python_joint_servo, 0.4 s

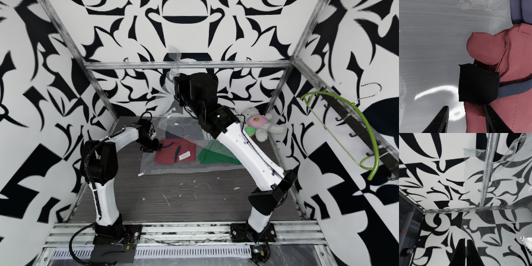R joints 41 103 121 -17 10 94, 432 18 510, 86 51 1, -3 7 -100, 1. L joints -8 123 91 -48 11 -10, 436 213 21, 13 -21 -97, 1 -98 21, 43. Camera -54 -57 801, 63 -1 -78, -1 -100 0
right.servo_j([0.716, 1.801, 2.114, -0.297, 0.172, 1.639])
right.gripper.move(0.001)
left.servo_j([-0.140, 2.144, 1.588, -0.839, 0.195, -0.174])
left.gripper.move(0.043)

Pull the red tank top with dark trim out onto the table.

right.gripper.move(0.000)
left.servo_j([-0.145, 2.146, 1.588, -0.837, 0.201, -0.176])
left.gripper.move(0.000)
